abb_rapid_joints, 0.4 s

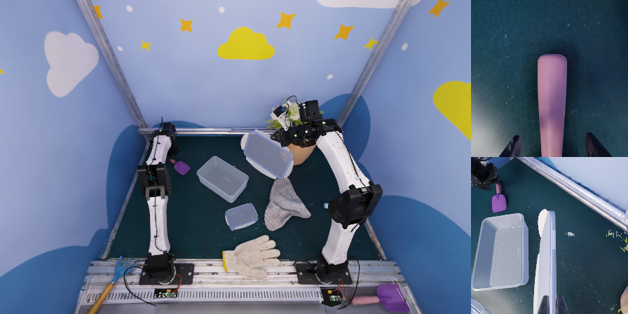R joints 12 110 120 -58 -32 -21, 462 -120 299, 46 61 -65, 73 -67 -12, 1. L joints 6 149 140 -65 -13 -52, 552 402 41, 23 26 -94, 87 -48 9, 50. Camera -124 52 876, 64 -1 -77, 0 -100 1
T_ROB_R: MoveAbsJ [11.6,110.4,119.6,-57.9,-31.5,-21.3], vmax, fine, tool0;
T_ROB_R: g_MoveTo 1.5;
T_ROB_L: MoveAbsJ [6.4,149.0,140.1,-65.2,-13.0,-52.5], vmax, fine, tool0;
T_ROB_L: g_MoveTo 49.7;

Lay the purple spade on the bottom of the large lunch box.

T_ROB_R: g_MoveTo 0.0;
T_ROB_L: MoveAbsJ [5.8,150.2,138.2,-64.5,-14.2,-51.7], vmax, fine, tool0;
T_ROB_L: g_MoveTo 40.0;
